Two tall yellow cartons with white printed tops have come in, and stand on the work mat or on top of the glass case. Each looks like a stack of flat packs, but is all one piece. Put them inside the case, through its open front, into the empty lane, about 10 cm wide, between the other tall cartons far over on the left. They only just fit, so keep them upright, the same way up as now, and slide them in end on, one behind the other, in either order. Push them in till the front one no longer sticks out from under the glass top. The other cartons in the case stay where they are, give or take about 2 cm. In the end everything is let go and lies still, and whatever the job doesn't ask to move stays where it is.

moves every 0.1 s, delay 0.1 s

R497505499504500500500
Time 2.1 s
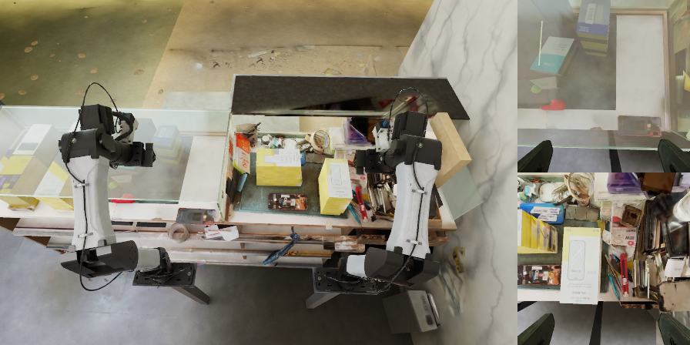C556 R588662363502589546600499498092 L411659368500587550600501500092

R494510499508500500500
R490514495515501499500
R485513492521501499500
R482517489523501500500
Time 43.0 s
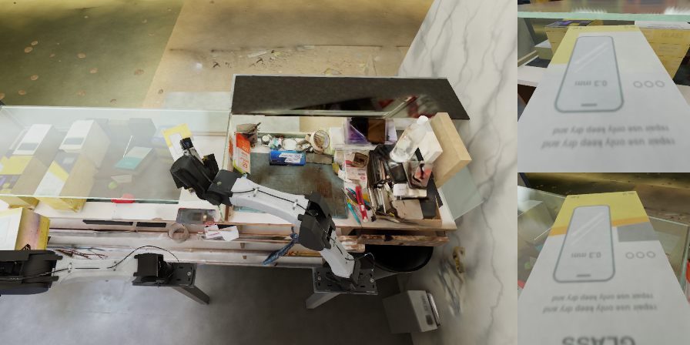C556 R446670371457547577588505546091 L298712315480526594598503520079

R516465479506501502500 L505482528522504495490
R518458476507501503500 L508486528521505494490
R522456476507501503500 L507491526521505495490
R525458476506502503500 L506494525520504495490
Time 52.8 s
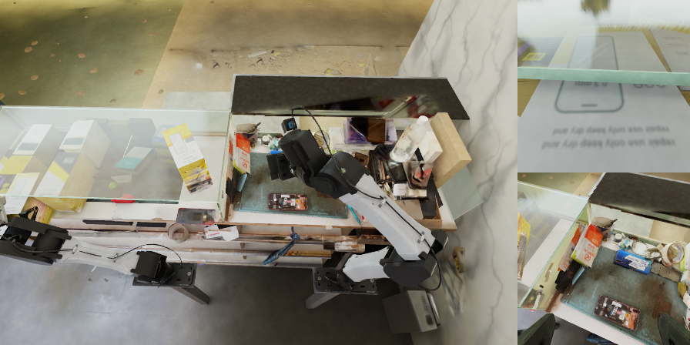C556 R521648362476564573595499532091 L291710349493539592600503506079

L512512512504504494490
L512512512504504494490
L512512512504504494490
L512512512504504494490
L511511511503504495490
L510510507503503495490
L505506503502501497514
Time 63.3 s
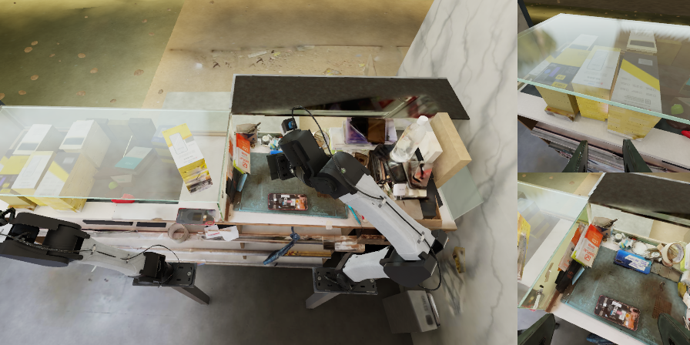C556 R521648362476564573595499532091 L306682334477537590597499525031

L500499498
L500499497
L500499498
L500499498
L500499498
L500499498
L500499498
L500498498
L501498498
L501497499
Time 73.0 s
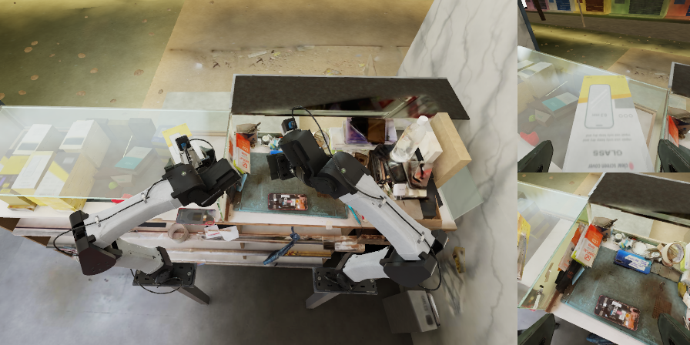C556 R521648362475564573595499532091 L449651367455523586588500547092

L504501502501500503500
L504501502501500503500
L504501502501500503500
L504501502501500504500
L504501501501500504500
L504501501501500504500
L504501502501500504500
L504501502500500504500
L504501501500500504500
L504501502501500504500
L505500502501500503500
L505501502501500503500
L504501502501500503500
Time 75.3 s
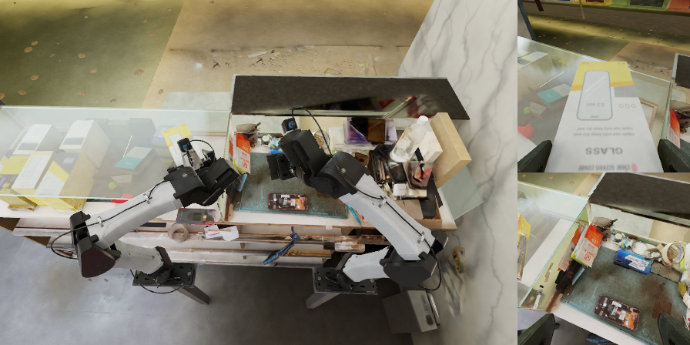C556 R521648362475564573595499532091 L448659369455529585588499547092

L498523506493501502500
L500520505494501502500
L500514503495501503500
L501512503497501503500
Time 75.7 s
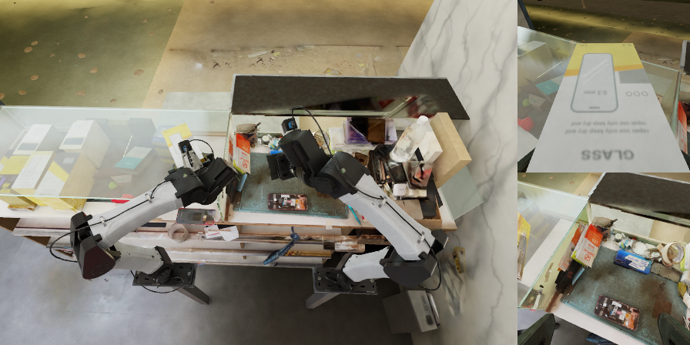C556 R521648362475564573595499532091 L447666371455535582588501548092

L501511504498501502500
L500512504497501502500
L499511504497500502500
L500511504498500502500
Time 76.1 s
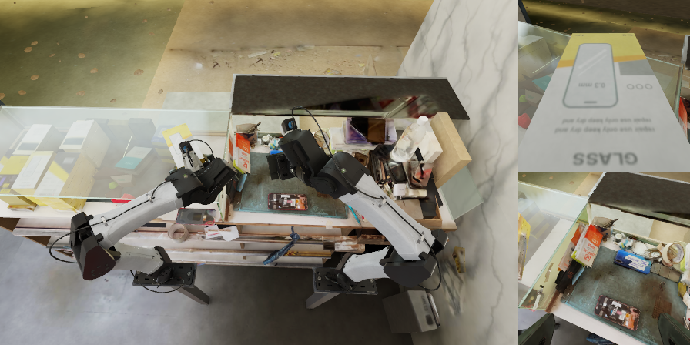C556 R521648362475564573595499532091 L447668372456537582588500547092

L501509504
L501507503498501503500
L500505502498501504500
L500504501499500504500
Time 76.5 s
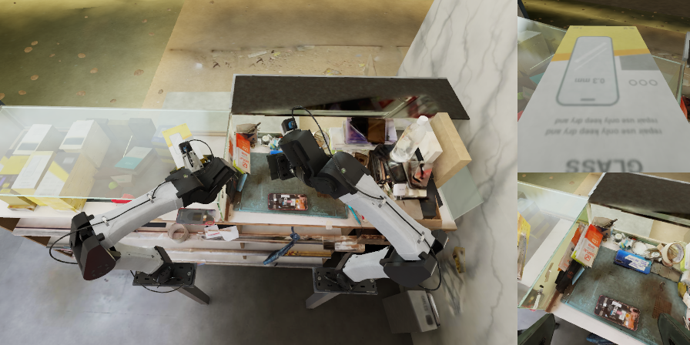C556 R521648362475564573595499532091 L447670372457539581588499547092

L500503501499500504500
L500502501500500503500
L500502501500500503500
L500502501500500503500
L500502501500500503500
L500503501500500503500
L500503501500500503500
L500502501500500503500
L500502502500500503500
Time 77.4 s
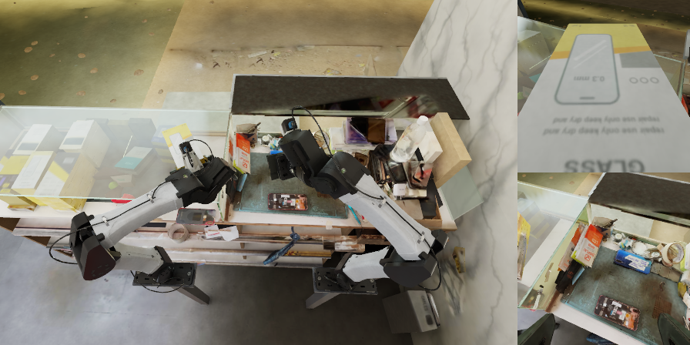C556 R521648362475564573595499532091 L447671372457539581588499547092

L500502502500500503500
L500502501500500503500
L500502501500500504500
L500502501500500504500
L500502501500500504500
L500502501500500504500
L500502501500500504500
L500501501500500503500
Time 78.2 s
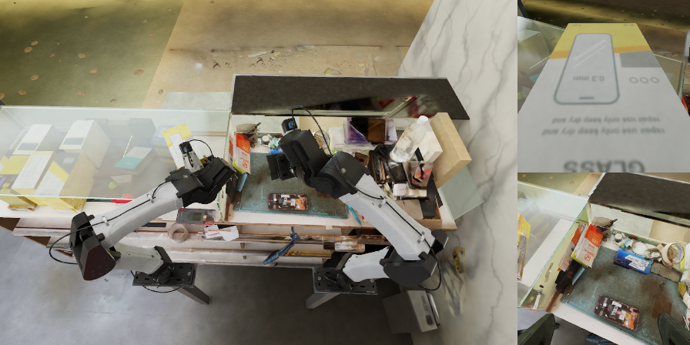C556 R521648362475564573595499532091 L447671372457540581588500547092

hold
hold
hold
L500500501500499502460
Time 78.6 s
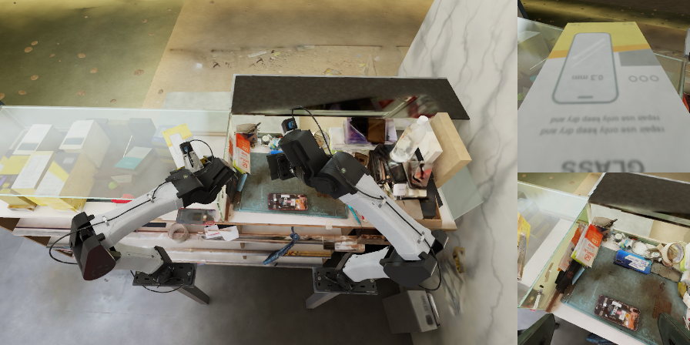C556 R521648362475564573595499532091 L447671373457539581588501547092

L500500501500499502460
L501501501500500501460
L501501501500500501460
L501501501500500501460
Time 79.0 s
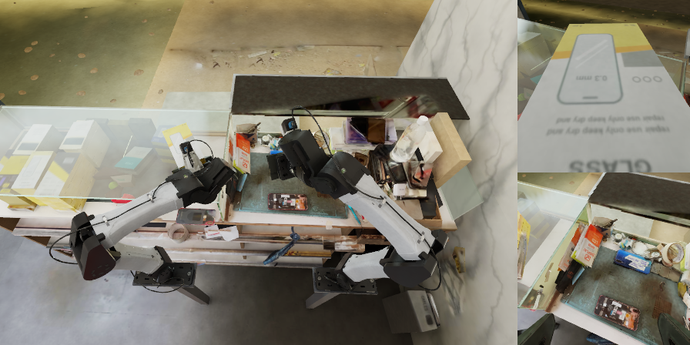C556 R521648362475564573595499532091 L447671373456539581588501547078

L501501501500500501460
hold
hold
hold
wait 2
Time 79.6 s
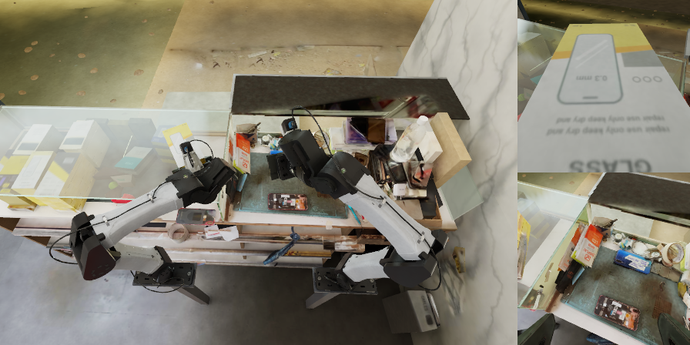C556 R521648362475564573595499532091 L447671373457539581588501547078

L501494501
L500487501501500502490
L499474502503500502490
L496462502504500502490
L491451504506499501490
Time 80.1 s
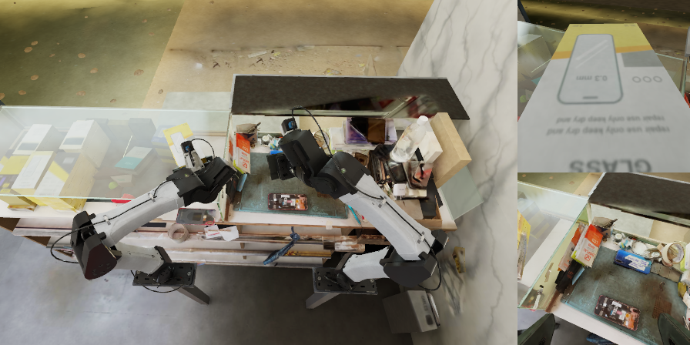C556 R521648362475564573595499532091 L447670373456540581589506545078

L486442507509498500490
L485450505510497499490
L488461501509498499490
L491467499509498498490
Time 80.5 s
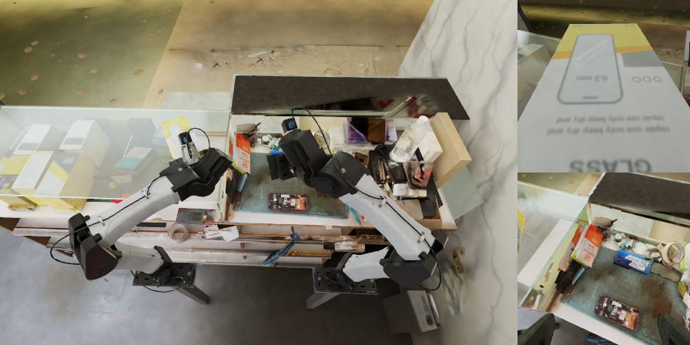C556 R521648362475564573595499532091 L446664375456539581589508544078

L491469498509497497490
L490469498509497496490
L490469498509497496490
L490469498509497496490
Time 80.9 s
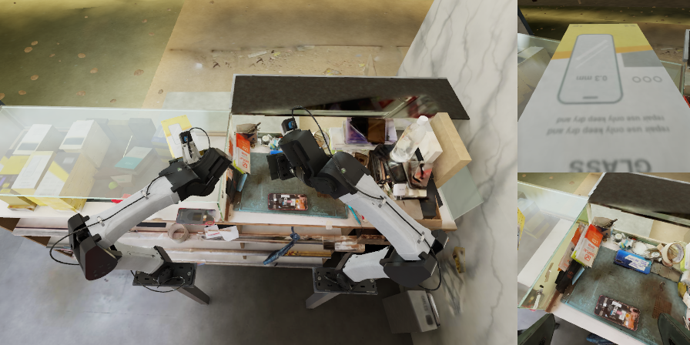C556 R521648362475564573595499532091 L446663375456538581589510544078

L491469498509496495490
L491470498510496495490
L491469498510496495490
L491470498510496495490
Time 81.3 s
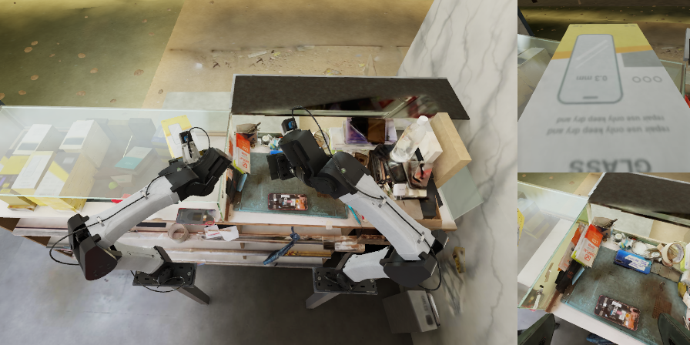C556 R521648362475564573595499532091 L446663375456538581589510543078

L491470498510496494490
L491470498510496494490
L491470498510496495490
L491470498510496495490
L491470498510496495490
L491470498510496495490
L491470498510496495490
L492472499509496495490
L493479499507497497490
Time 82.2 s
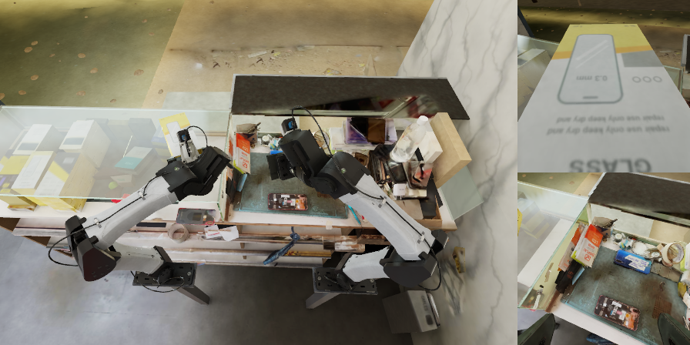C556 R521648362475564573595499532091 L445658375456535583589505545078

L495490499504498499490
L498497500
hold
hold
